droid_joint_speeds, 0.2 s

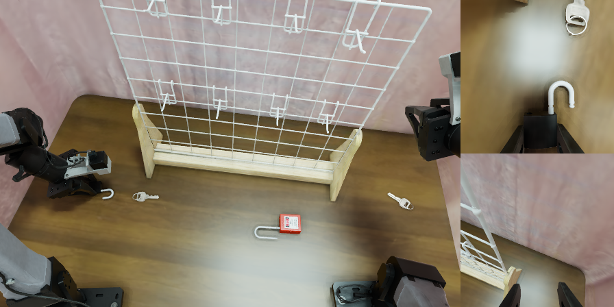R joints -15 39 59 -49 -17 -20, 240 -317 319, 88 9 -46, 18 -97 15, 39. L joints 17 101 53 -47 26 101, 265 324 15, 4 -43 -90, -99 -12 2, 31. Camera -83 -1 720, 52 -1 -85, -2 -100 0

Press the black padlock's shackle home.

[0.48, -0.34, -0.25, 0.16, 0.02, -0.31, 0.59, 0.01, -0.14, 0.12, -0.26, 0.00, 0.01, 0.77]
